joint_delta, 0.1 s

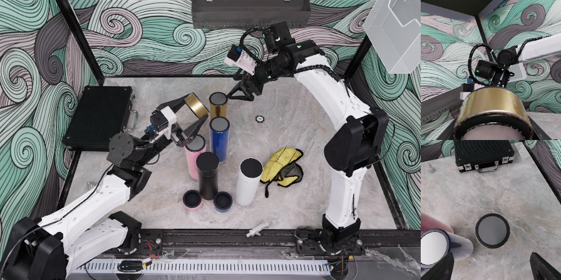R joints 25 115 119 -60 -37 -40, 402 -17 283, 17 73 -66, 97 -25 -3, 82. L joints -29 53 25 53 26 8, 232 91 380, 50 -78 38, -71 -62 -32, 63. Camera -176 46 858, 55 1 -83, 1 -100 -1

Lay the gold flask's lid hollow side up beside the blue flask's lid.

R505321296638450757501 L497494498520494509484
